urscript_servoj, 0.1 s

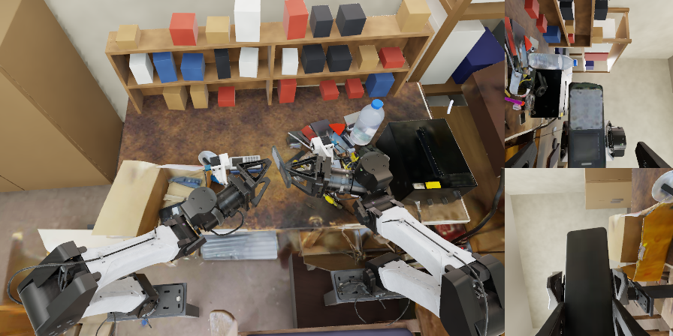R joints 17 63 26 36 -58 90, 240 -88 266, 26 97 -1, -3 0 -100, 45. L joints -54 76 33 43 0 -90, 244 -30 266, 58 -82 0, 0 0 100, 93. Camera -86 19 914, 47 -3 -88, -7 -100 -1
servoj([0.2927, 1.0910, 0.4480, 0.6212, -1.0150, 1.5709]) # right
rq_move(134) # right
servoj([-0.9488, 1.3303, 0.5698, 0.7578, 0.0032, -1.5795]) # left
rq_move(3) # left

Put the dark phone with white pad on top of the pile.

rq_move(165) # right
servoj([-0.9566, 1.4096, 0.5819, 0.8569, -0.0162, -1.6237]) # left
